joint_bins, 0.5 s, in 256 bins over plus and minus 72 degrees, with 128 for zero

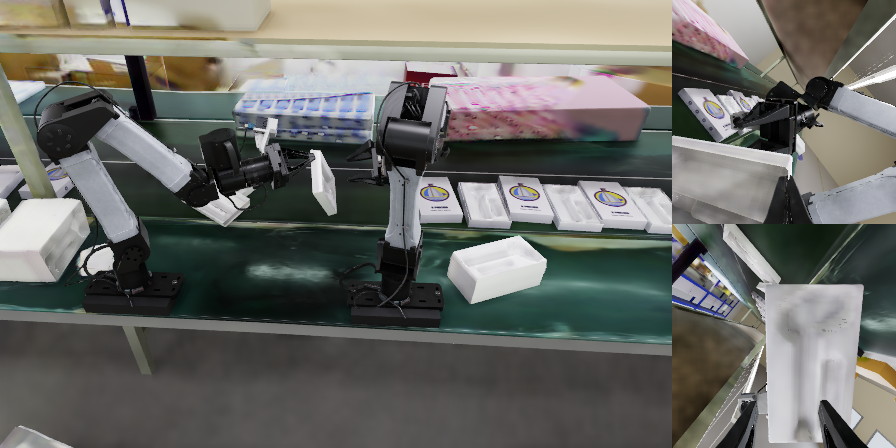R joints -16 81 54 -78 -68 31, 223 -180 187, 16 92 -37, -77 -12 -63, 46. L joints -64 79 26 58 3 -51, 173 -88 238, 39 -92 8, -60 -19 78, 2. Camera -703 -198 710, 80 5 -59, 6 -100 0

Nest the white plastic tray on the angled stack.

142 120 118 163 127 163 126 128 127 129 127 128 128 0
